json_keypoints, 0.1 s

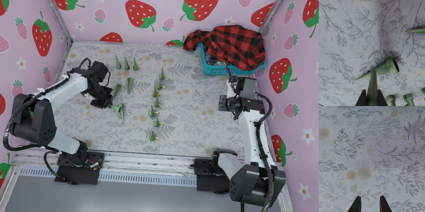R 259 -327 156, 56 0 -83, -1 -100 0, 22. L 245 208 88, 5 -21 -98, 94 -31 12, 13. Camera -186 -38 876, 49 1 -87, 6 -100 2
{"right": {"points": [191.6, -326.8, 255.1, 258.9, -306.3, 155.6, 258.6, -348.3, 155.7]}, "left": {"points": [238.9, 232.8, 204.7, 260.9, 202.3, 89.5, 229.7, 212.7, 85.6]}}

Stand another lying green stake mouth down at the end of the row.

{"right": {"points": [191.5, -326.8, 254.9, 258.8, -305.9, 155.5, 258.6, -348.7, 155.5]}, "left": {"points": [256.9, 235.1, 209.2, 283.8, 212.1, 94.1, 266.1, 220.5, 90.0]}}
